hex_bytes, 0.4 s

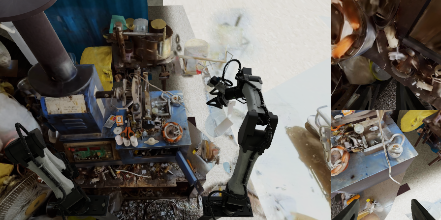R 237 770 610, -71 65 27, 35 1 94, 68. L -501 1063 310, -33 91 23, 79 14 59, 43. Camera 933, 1 82 57, 100 -2 0

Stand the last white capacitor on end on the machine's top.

8008008008008008004847057E19E97AD7E66B98D9
